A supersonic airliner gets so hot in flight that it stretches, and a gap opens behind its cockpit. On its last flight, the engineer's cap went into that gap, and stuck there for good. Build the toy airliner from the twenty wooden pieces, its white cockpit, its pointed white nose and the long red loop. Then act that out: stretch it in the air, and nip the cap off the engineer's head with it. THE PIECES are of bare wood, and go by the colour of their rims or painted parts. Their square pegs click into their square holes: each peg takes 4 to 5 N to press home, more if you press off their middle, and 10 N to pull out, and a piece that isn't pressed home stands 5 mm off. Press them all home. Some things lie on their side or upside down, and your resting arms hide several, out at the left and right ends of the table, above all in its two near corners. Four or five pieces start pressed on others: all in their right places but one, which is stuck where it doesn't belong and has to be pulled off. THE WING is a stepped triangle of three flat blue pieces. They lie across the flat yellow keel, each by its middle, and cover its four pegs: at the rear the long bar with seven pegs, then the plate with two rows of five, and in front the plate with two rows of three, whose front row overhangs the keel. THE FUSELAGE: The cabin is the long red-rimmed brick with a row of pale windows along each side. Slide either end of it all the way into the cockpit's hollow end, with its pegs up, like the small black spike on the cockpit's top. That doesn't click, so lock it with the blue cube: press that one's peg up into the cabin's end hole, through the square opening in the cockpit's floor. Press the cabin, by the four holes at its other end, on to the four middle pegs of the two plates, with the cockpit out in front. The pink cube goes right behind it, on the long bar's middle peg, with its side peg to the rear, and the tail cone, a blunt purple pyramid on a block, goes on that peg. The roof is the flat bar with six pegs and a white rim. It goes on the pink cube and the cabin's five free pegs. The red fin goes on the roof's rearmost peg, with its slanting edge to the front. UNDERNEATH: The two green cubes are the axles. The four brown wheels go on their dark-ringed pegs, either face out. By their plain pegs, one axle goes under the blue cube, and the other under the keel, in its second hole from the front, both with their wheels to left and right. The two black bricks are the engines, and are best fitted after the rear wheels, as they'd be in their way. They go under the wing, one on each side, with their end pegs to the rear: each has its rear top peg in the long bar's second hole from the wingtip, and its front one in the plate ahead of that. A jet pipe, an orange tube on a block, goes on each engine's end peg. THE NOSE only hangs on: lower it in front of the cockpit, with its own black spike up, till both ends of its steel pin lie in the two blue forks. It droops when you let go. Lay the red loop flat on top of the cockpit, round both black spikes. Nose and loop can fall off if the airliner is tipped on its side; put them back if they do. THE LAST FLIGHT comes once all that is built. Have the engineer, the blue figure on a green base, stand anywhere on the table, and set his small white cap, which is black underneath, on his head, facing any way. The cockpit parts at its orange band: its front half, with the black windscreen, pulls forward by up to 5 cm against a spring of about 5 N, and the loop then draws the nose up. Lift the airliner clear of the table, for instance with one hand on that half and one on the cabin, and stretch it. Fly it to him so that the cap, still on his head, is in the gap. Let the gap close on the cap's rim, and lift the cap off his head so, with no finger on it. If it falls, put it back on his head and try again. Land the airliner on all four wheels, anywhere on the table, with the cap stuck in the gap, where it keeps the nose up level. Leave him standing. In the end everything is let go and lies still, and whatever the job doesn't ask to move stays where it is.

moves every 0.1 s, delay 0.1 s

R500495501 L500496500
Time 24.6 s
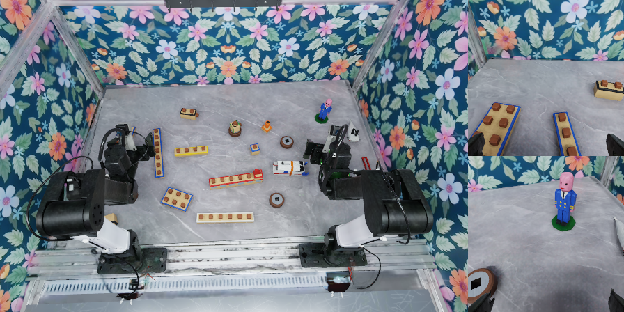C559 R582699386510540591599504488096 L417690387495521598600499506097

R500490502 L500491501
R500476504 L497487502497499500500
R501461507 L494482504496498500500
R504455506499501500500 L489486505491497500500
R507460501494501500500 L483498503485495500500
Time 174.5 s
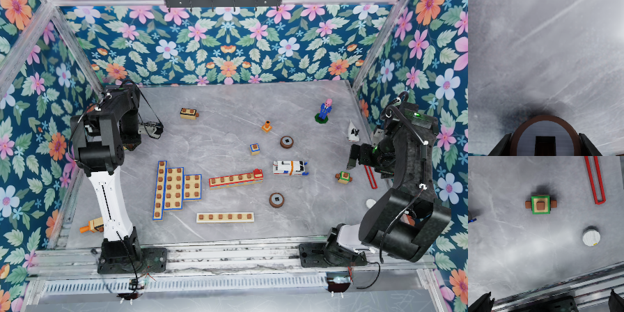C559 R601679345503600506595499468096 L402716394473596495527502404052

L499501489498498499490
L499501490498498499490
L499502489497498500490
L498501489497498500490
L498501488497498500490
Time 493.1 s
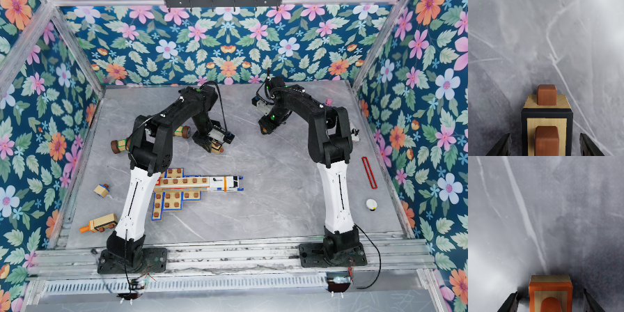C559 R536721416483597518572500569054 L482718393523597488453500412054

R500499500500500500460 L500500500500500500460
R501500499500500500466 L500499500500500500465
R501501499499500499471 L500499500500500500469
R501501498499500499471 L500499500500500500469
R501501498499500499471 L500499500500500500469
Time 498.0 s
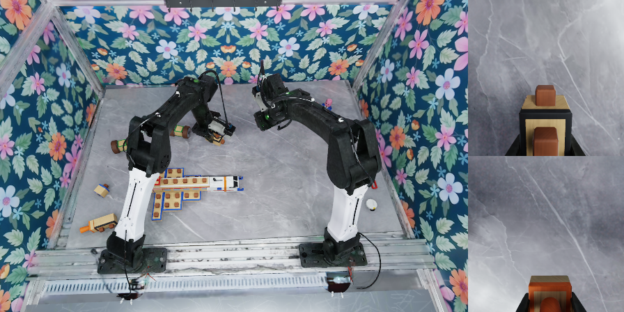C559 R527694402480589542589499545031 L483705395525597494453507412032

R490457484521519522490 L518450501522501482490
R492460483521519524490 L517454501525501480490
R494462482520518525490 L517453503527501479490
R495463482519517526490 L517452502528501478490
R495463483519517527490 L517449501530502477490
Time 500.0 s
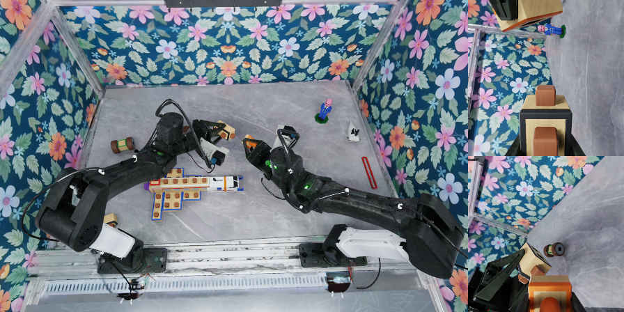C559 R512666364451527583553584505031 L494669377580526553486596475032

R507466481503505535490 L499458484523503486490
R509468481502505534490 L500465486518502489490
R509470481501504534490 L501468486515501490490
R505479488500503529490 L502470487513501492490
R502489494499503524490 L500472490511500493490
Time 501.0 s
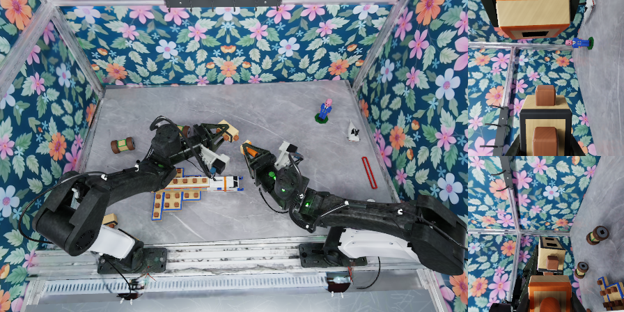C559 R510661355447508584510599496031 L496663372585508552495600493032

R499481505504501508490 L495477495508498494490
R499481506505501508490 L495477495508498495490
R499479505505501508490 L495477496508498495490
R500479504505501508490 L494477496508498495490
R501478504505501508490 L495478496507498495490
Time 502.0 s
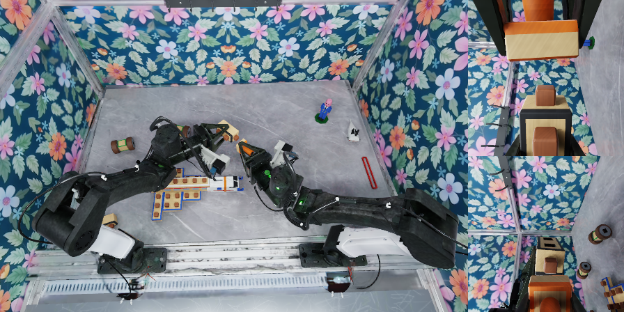C559 R507662357447508584507600496031 L496663372585508552495600493032

R504481502504500506490 L495478496507498495490
R504481501504500506490 L495478496507498495490
R504482501504501506490 L495478496507498495490
R504482501504501506490 L495478496507498495490
R504482500504501506490 L495478496507498495490
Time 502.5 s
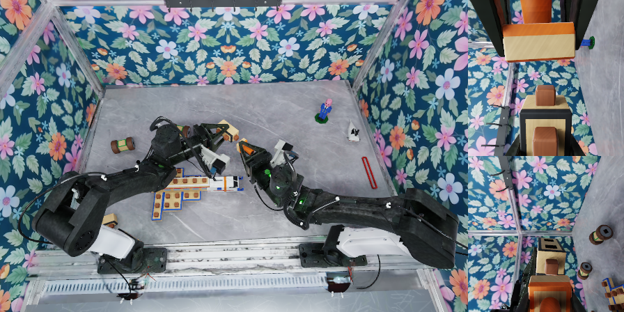C559 R507662357447507584507600496031 L496662372585508552495600493032

R503482500504500506490 L495480496507499495490
R504482500504500506490 L497487498505499496490
R504482501504500506490 L499495499502500498490
R503482500504500506490
R504482500505501506490
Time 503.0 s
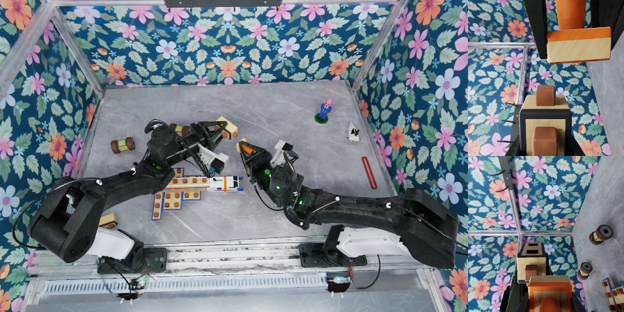C559 R507662357447507584507600496031 L496657371585501553499600499032

R504482501505501506490
R503483503505500505490
R502485505505499505490
R500485506505499505490
R499483506505499505490
R498480504506499506490
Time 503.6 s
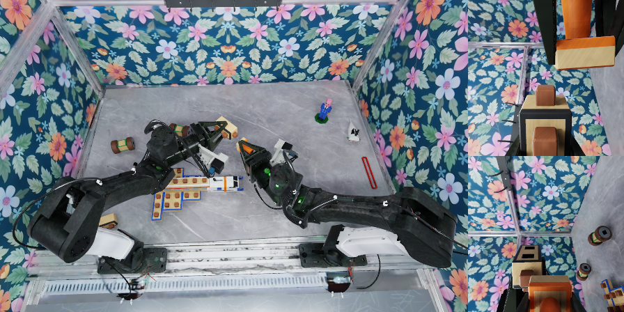C559 R507663359447508584507600495031 L495657371585501553500600499032

R499478504506499506490
R500479504506500506490
R501479504506500506490
R501480503506500505490
R502480503506500505490
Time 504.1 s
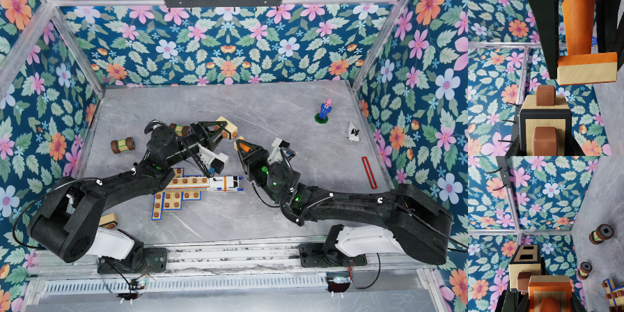C559 R506663360445508583507600495031 L495657371585500553500600500032

R502479502506501505490
R503480502506501505490
R503480501506501505490
R503480501506500505490
R503481501506500505490
R503481501506500505490
R503481501505501505490
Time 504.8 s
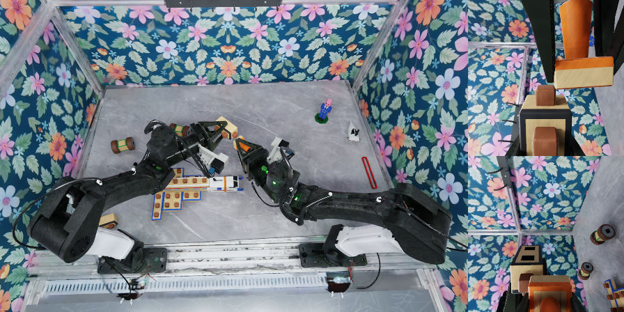C559 R505662360445507583506600496031 L495657371585500553500600500032

R504482501505501504490
R503482501505501504490
R503482501505500504490
R503483501505500504490
R503483501505500504490
R504483501505501504490
R504483501505501504490
R504483501505501504490
R503483501505500504490
R503483501505500504490
R503484501505500504490
R503484500505500504490
R503485500505501504490
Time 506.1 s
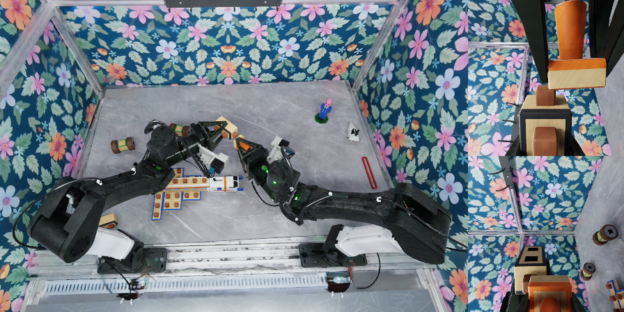C559 R505661360446506584505600496031 L495657371585500553500600500032

R503486500504501503490
R503486500504500503490
R503487500504500503490
R503487500504500503490
R503487500504500503490
R503487500504500503490
R503487500504500503490
R503487500504500503490
R503487500504500503490
R503488500504501502490
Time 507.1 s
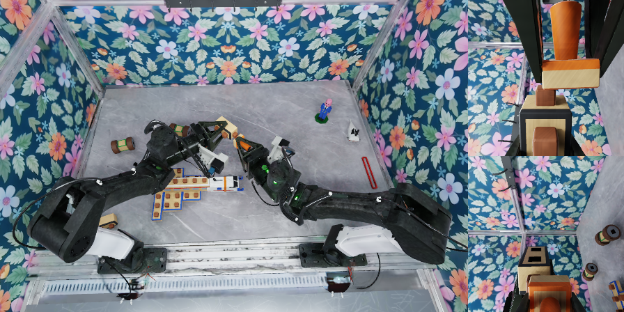C559 R505660361446505584504600497031 L495657371585500553500600500032

R503490500503500502490
R502493500
R502496500
R501497499
R501498499
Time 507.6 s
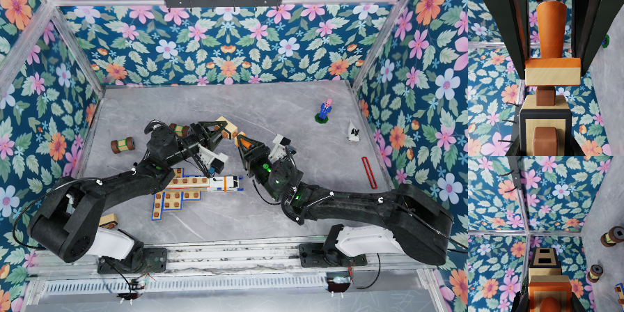C559 R506658361446502584502600500031 L495657371585500553500600500032

R501498499
R501498499
R501498499
R501498499
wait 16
R499501500
R498501500499500500490
hold
hold
hold
R498500501
R498500501
R498500502
R498500502
R498500502
R498500501
R498500501
R498500501
R498500501
R498500501
R498500501
R498500502
R498500502
hold
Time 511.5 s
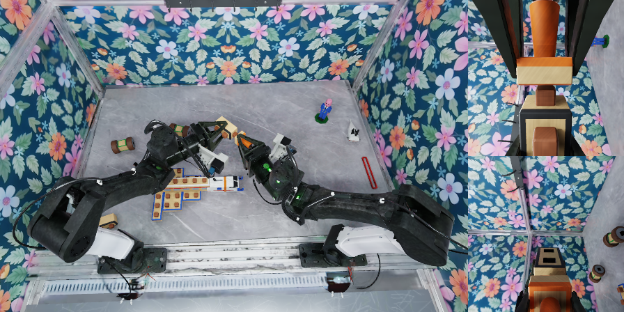C559 R506657361445501584502600500031 L495657371585501553500600499032

hold
hold
L502500498
L504500496500502500490
L506500495
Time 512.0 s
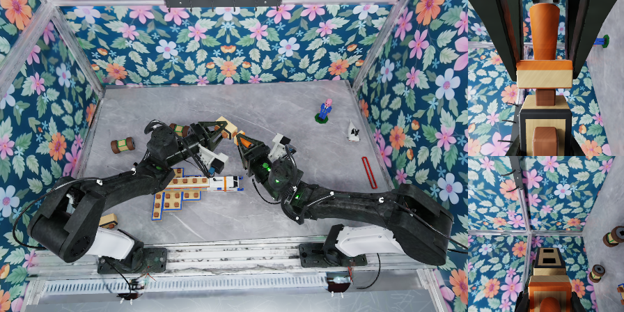C559 R506657361445501584502600500031 L496657370585501553500600499032

L507500493500503500490
L508500493
L508500492500503500490
L506500494
L505500494
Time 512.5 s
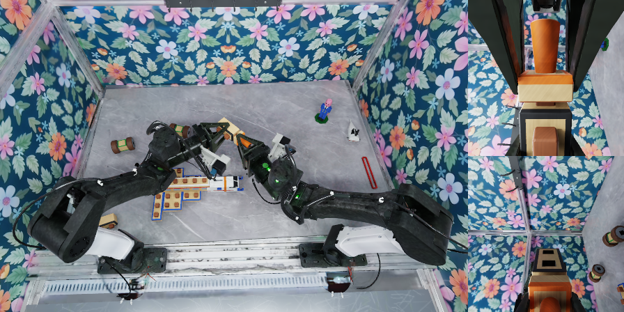C559 R506657361445501584502600499031 L497657369585501552500600499032

L502500497
L500500499500501500490
L499500500
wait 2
L501500498
L501500498
L501500498
L501500498
L501500498
L501500497
L501499498
L501499498
L501499498
L502500498
L502499498
L501499498
L501499498
L502500498
L502499498
L502499498
L501499498
L501499498
L501499498
L501499498
L502500498
L502499498
L501499498
R498500501 L506500492500504500490
R495499502499501501490 L510500485500508500490
R495499502 L509500487500507500490
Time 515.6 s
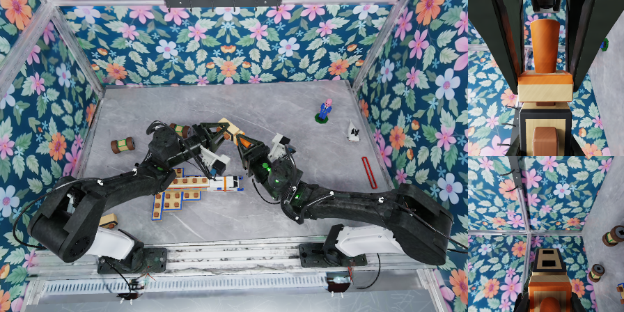C559 R505657361445502584502600499031 L497657369585501552500600499032

R495499502500500501490 L512500482500510500490
R495499501 L515500478500512500490
R494499501 L517500475500514500490
R495499501 L516500475500514500490
R495499501500498500490 L518500472501515500490
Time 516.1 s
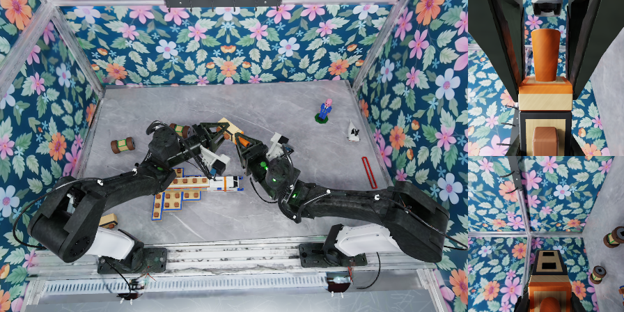C559 R504657362447501584501600499031 L497657369585501552500600499032

R495499500 L520500469501517500490
R494498500 L521500467501518500490
R493498499500497500490 L523500464501519500490
R492498499500497500490 L524500461501521500490
R493498499500497500490 L524500462501521500490
R493498500500497500490 L524500462501520500490
R493498500 L524500462501520500490
R493498500500497500490 L524500462501520500490
R492498499500497500490 L524500462501520500490
R493498499500497500490 L524500462501520500490
R493498499500497500490 L524500462501520500490
R493498500500497500490 L524500462501520500490
R493498499500497500490 L524500462501521500490
R493500499 L520498470501516500490
R493502499499497499490 L516496479501511499490
R495502500499498499490 L511496485501508499490
R496502500 L507496491501504499490
R497502500499499499490 L504496496501502499490
R498503499 L501496500501500499490
R498503499 L499496503501498499490
R499503500 L499496503
R499503500499500499490 L497496505501497499490
R499503499 L495496507501495499490
R500503499 L494496509501494499490
R501503500 L493496511501493499490
R501504500499501499490 L491496512501492499490
R501504499 L492496512501492499490
R501504499 L492496512501492499490
R501504500 L492496512501493499490
R501503500 L492496512501493499490
R501503500 L492496512501493499490
R501504500 L492496512501493499490
R501503500 L492496512501493499490
R501503500 L492496511501493499490
R501504500 L492496511501493499490
R501504499 L493496511501493499490
R501504499 L493497511501493499490
R501504499 L493497511501493499490
R501504499 L493497511501493500490
R501505499 L493497511500493500490
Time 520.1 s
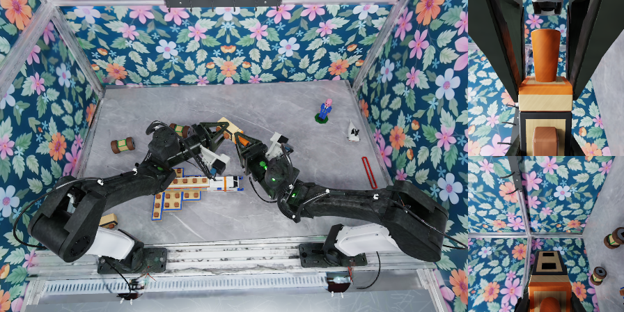C559 R504657362447501585501600499031 L497657370585500552500600499032

R501504499 L493497510500493500490
R501504499 L493497510500493500490
R501504499 L493497510500493500490
R501504499 L493497511500493500490
R501504499 L493497511501493500490
R501504499 L493497510501493500490
R500504499 L498496504501497500490
R498503499499499499490 L503497499501500500490
R497503499 L507496493501503500490
R495503499499498499490 L512497487501507500490
R494502499499497499490 L516497481501510500490
R493502499499496499490 L519497475501513500490
R493502499499496499490 L518497477501512500490
R492502499499496499490 L520497472501514500490
R491501499500496499490 L523497468501517500490
R490501498500496499490 L524497465501518500490
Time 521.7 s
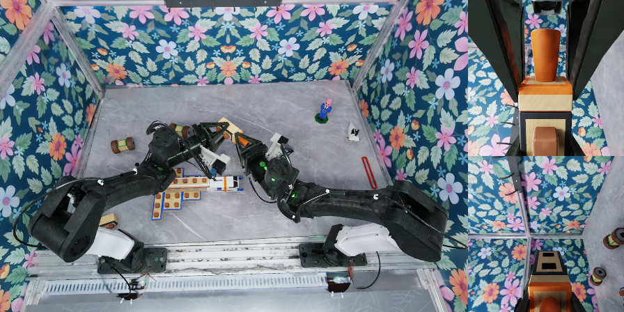C559 R504657362448502585501600499031 L497657370585501553500600499032

R490501498500495499490 L524497465501519500490
R490500498500495499490 L526496462501520500490
R489500498500495500490 L527496459502521500490
R489500498500494500490 L528496457502523500490
R488500498500494500490 L530496454501524500490
R488500498500494499490 L531496451502525500490
R488499498500494499490 L531496452502525500490
R488499498500494499490 L531496452502525500490
R488499498500494499490 L531496452502525500490
R488499498500494499490 L531496452502525500490
R488499498500494499490 L531496452502525500490
R487499498500494500490 L531496452502525500490
R487499498500494499490 L531496452502526500490
R488499498500494499490 L531496452502526500490
R489496498501494501490 L528498456501523500490
R491492499501495502490 L525500461500521500490
R492493499501496502490 L522499467500518500490
R494493499501497502490 L518499474500514500490
R495494500501497502490 L514499480500511500490
R496494500501498502490 L510499486500508500490
R497494500501498502490 L507499491500505500490
R498494500 L504499495500503500490
R499495500 L502499498500501500490
R499495500501499502490 L503499496
R499495500 L502499497500501500490
R500495500 L501499500500500500490
R500495500 L499499502500499500490
R500495500 L497499504500497500490
R501495500 L495499507500496500490
R501496500 L495499507500496500490
R501495500 L495499507500496500490
R501495500 L495499507500496500490
R501495500 L495499507500496500490
R501495500 L495499506500496500490
R501495500 L496499506500496500490
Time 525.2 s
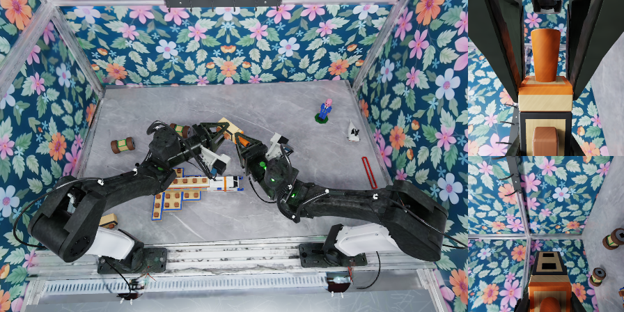C559 R504658362448502585501600498031 L497657370585501553500600498032

R501496499 L496499506500496500490
R501496499 L496499506500496500490
R501496499 L496499506500497500490
R501496499 L496499506500497500490
R501496499 L496498505500497500490
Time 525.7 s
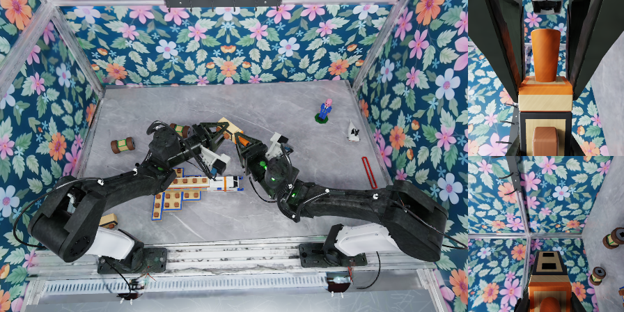C559 R504658363447502585501600498031 L497657370585501553500600498032

R500495499 L501499499500500500490
R499494498 L506500493500504500490
R497494498 L511500486500508500490
R496494498501498502490 L515500480500511500490
R495493498501498502490 L519500473500515500490
R493493498501497502490 L524500466500518500490
R494493498501498502490 L523500467500518500490
R493493498501497502490 L524500464500520500490
R492493498501497502490 L526500459500522500490
R491492498501496502490 L528500456500524500490
R491492498501496502490 L528500455500524500490
R491492498501496502490 L530500453500525500490
R490492498501496502490 L531500450500527500490
R489492498501496502490 L532500447500528500490
R489492498501495502490 L534500445500529500490
R488492498501495502490 L535500442500531500490
R488491498501495502490 L535500442500531500490
R488491498501495502490 L535501442500531500490
R488492498501495502490 L535501442500531500490
R488492498501495502490 L535500442500531500490
R488492498501495502490 L535500442500531500490
R488492498501495502490 L535500442500531500490
R488492498501495502490 L535500442500531500490
R488492498501495502490 L535500442500531500490
R488491498501495502490 L535501442500531500490
R490495499501496501490 L532497446501528499490
R492499500500497500490 L529494451501526498490
R494499500 L526494458501522498490
R495499500500498500490 L522494465501519498490
R496500500500499500490 L518494472501515498490
R498500500 L514494479501512498490
R499500500500500500490 L510494484501509498490
R500500500 L508493488501507498490
R501500500 L507494490501506498490
L508493489501506498490
R501501500500501500490 L506493491501505498490
L504493494501503498490
R502501500 L502493496501502498490
R502501500 L501493498501501498490
R503501500 L499493501501500498490
R503501500500502500490 L498493502
R503501500 L499493501
R503501500 L499493501
R503501500 L499493501
R503501500 L499493501
R503501500 L499493501
R503501500 L499493501
R503501500 L499493501
R503501500 L499493501
R502501500 L504493495501503498490
R501501499500501500490 L509493489501506498490
R499500499500500500490 L513494482501510499490
R498500499 L517494476501514499490
R496500499500499500490 L521494469501517499490
R495499499500498500490 L526494462501521499490
R495499498 L524494464501520499490
R494499498 L526494460501522499490
R493499498 L528494455501524499490
R492499498500497500490 L530494452501526499490
R492499499500497500490 L530494452501526499490
R492499499500496500490 L531495449501527499490
R491499499500496500490 L532495446501529499490
R490498499500496500490 L534495444501530499490
R490498499500496500490 L535495441501531499490
R490498498500495500490 L536495438501533499490
R489498498500495500490 L536495438501533499490
R489498498500495500490 L536495438501533499490
R489498499500495500490 L536495438501533499490
R489498499500495500490 L536495438501533499490
R489498499500495500490 L536495438501533499490
R489498498500495500490 L536495438501533499490
R489498498500495500490 L536495438501533499490
R489498499500495500490 L536495438501533499490
R489498499500495500490 L536495438501533499490
R492499500500496500490 L533495443501530499490
R494500502500498500490 L530495449501527499490
R495500502 L526495456501524499490
R496501501500499500490 L522494463501520499490
R497501501 L519494470501517498490
R499501501500500499490 L515494476501513498490
R501502502 L511494481501510498490
R501502501 L509494486501508498490
R501502501500501499490 L507494488501507498490
R500502501 L509494486501508498490
R501502501 L507494489501506498490
R503502502 L505494491501505498490
R503502502 L503494494501503498490
R504502501 L502494496
R504503501 L500494498501501498490
R504503501 L499494499
R503503500 L500494499
R503503500 L500494499
R503503500 L500493499
R503503500 L500494499
R503503500 L500494499
R503503500 L500494499
R503503500 L500494499
R503503500 L500494499
R502502500 L504494492501504498490
R501502500 L509494485501508499490
R500502500 L513494479501511499490
R499501500500499499490 L517494472501515499490
R498501501 L521494466501518499490
R496501501 L525495459501522499490
R496501500 L524495461501521499490
R496500501500498499490 L526495456501523499490
R495500501 L528495452501526499490
R494500501 L530495448501527499490
R494500500 L530495448501528499490
R494500501500497499490 L531495445501529499490
R493500501 L532495442501530499490
R493500501500497499490 L533495440501532499490
R491500500500496499490 L535495437501533499490
R491499500500496499490 L536495434501534499490
R490499500500496500490 L536495435501534499490
R490499500500496500490 L535495435501534499490
R491499500500496499490 L535495435501534499490
R491499500500496499490 L535495435501534499490
R491499500500496500490 L535495435501534499490
R490499500500496500490 L535495435501534499490
R490499500500496499490 L535495435501534499490
R491499500500496499490 L535495435501534499490
R491499500500496499490 L535495435501534499490
R491499500500496499490 L536495435501534499490
R490499500500496499490 L536495435501534499490
R490499500500496499490 L535495435501534499490
R490499500500496500490 L535495435501534499490
R500500500500500500490 L500500500500500500490
hold
L502500497
L505500494500503500490
R500501500 L512497482501510499490
L518494472501515499490
L519494469501516499490
R498501499 L521494465501519499490
R497501499500498499490 L524494460501521499490
R497501500 L523494460501521499490
R497501500 L526495455501524499490
R495501499 L528495452501526499490
R495500499 L529495448501527499490
R495500500 L529495448501527499490
R495500500500498499490 L530495446501529499490
R495500500 L532495443501530499490
R494500500 L533495440501531499490
R494500500500497499490 L534495438501533499490
R493500500500497500490 L535495436501534499490
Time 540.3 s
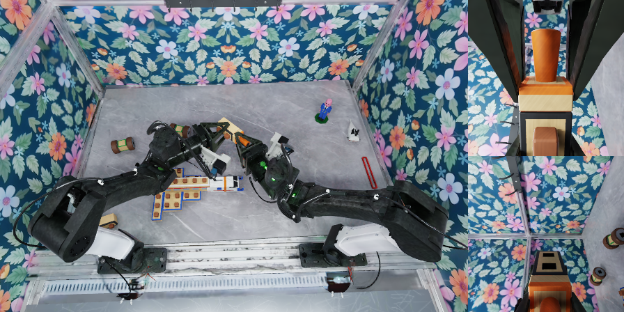C559 R505658362448502585501600498031 L497657370585501553500600498032

R493500500500497500490 L534495436501534499490
R492500500500497500490 L534495436501533499490
R492500500500497500490 L534495436501533499490
R492500500500497500490 L534495436501533499490
R492500500500497500490 L534495436501533499490
R493500500500497500490 L534495436501533499490
R493500500500497499490 L534495436501533499490
R492500500500497499490 L534495436501533499490
R494502500 L530494445502529499490
R495504500 L526492453502525498490
R497504500500498499490 L522492460502521498490
R498505499500499499490 L518492468502517498490
R499505499 L514492474502514498490
R500505500500500498490 L511491479502512498490
R501505500 L509491483502510498490
R501505500 L509491483502510498490
R501506500 L508491485502508498490
R501506499500500498490 L507491486502507498490
R502506500 L506491489502506498490
R502506500500501498490 L504491491502505498490
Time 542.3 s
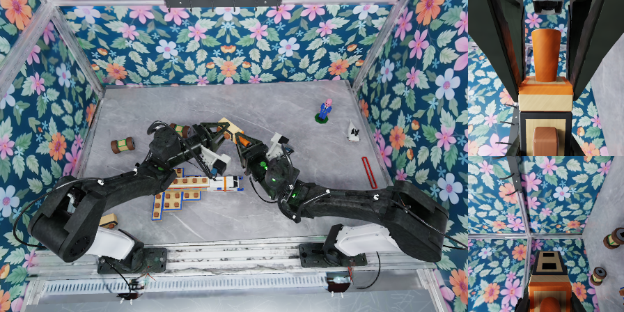C559 R505658362447502585501600499031 L497657370585501553500600498032

R503506500 L502491493502504498490
R503506500 L501491495502503498490
R503506500 L501491495502503498490
R503506500 L501491495502503498490
R503506500 L501491495502503498490
R503506500 L501491495502503498490
R503506500 L501491495502503498490
R503506500 L501491495502502498490
R503506501499502498490 L501491496502502498490
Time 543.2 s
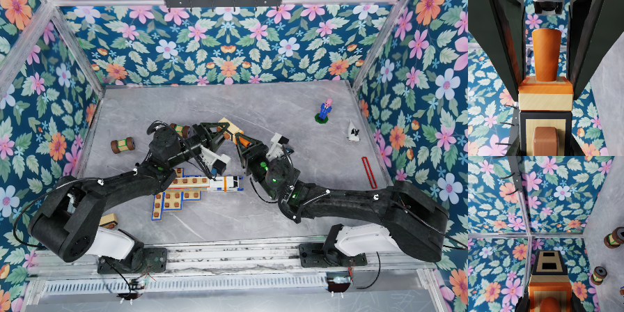C559 R505658362447501585500600499031 L497657370585501552500600498032

R503506501499502497490 L501492496
R503506501499502497490 L501492496
R503506502499502497490 L501492496
R503506502499502497490 L501492497
R503506502499502497490 L501492497
R503506501499502497490 L501492497
R503506501499502497490 L501492497
R503506501499502497490 L501492496
R503506502499502497490 L501492497
R503507502499502497490 L501493497
R502507502499502498490 L501493497
R503507502498502498490 L501493497
R503507502499502498490 L501493497
R502507502499502498490 L501493497
R502507502498502498490 L501493497
R503507502498502497490 L501494498
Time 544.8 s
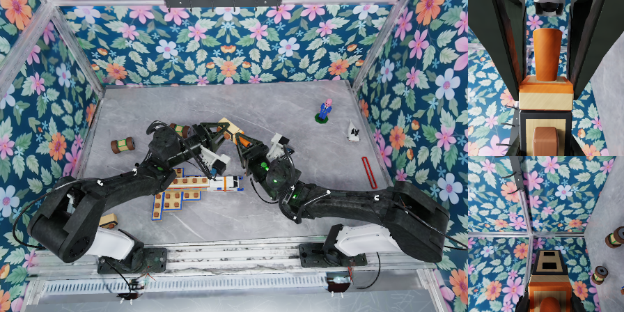C559 R505657362447500585500600500031 L497657369586500552501600498032

R503508502498502497490 L501494498
R502508502498502497490 L501495498
R503508503498502497490 L501495498
R503509503498503497490 L501495498
R502509503498502497490 L504495493501503499490
R502509503498502497490 L506495490501505499490
R501509503498502497490 L507495487501507499490
R501509503498501497490 L508495485501508499490
R501509503498501497490 L507497488501506499522
R502510503497502497490 L506499491501505500522
R501510503497502497490 L505500494500503500519
